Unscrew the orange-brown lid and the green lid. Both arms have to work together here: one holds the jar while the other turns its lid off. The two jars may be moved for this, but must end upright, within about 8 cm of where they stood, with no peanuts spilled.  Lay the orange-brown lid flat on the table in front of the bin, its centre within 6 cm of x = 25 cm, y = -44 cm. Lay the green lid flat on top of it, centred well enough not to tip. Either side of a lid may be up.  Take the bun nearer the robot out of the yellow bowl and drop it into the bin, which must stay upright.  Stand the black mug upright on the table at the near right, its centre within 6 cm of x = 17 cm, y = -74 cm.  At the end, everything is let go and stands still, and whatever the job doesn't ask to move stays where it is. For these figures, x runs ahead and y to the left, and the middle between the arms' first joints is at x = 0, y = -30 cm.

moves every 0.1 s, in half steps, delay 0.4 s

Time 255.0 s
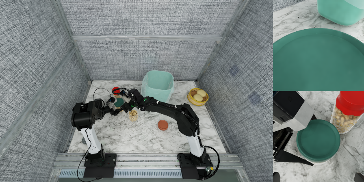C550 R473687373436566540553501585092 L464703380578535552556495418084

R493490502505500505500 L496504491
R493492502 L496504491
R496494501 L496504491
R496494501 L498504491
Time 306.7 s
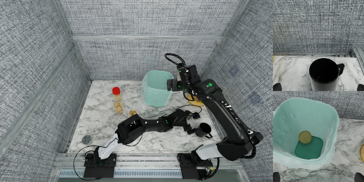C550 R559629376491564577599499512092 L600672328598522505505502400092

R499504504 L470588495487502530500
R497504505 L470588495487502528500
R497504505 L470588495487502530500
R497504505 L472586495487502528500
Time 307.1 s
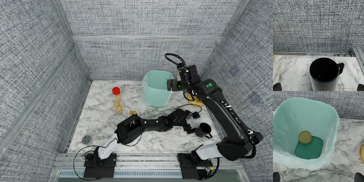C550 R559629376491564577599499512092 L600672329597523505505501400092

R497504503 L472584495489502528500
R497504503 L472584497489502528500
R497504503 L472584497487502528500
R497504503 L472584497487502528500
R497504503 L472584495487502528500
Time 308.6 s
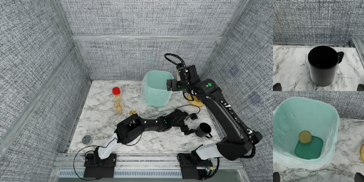C550 R559630376491564576599499512092 L597680329595530503504498400093

L495524495496500509500
L495522497496500509500
L495522495496500509500
L495520497496500507500
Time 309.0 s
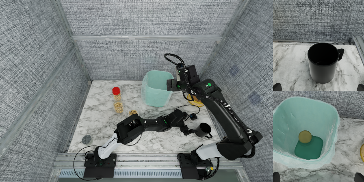C550 R559630376491564576599499512092 L597680329595531503504498400093

L495520495496500507500
L495520495496500507500
L495518497496500507500
L495518497496500507500
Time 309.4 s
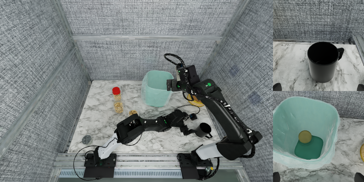C550 R559630376491564576599499512092 L597681329595532503504497400093

L495520497496500507500
L495520495496500507500
L495518497496500507500
L495520497496500507500
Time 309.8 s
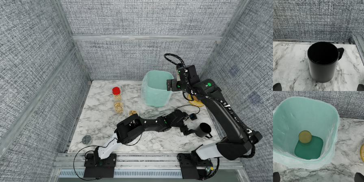C550 R559630376491564576599499512092 L597681329595532503504497400093

L495520495496500507500
L495520495496500507500
L495518497496500507500
L495518497496500507500
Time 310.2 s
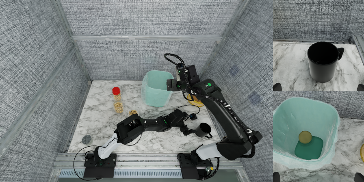C550 R559630377491564576599499512092 L597681329595532503504497400093

done
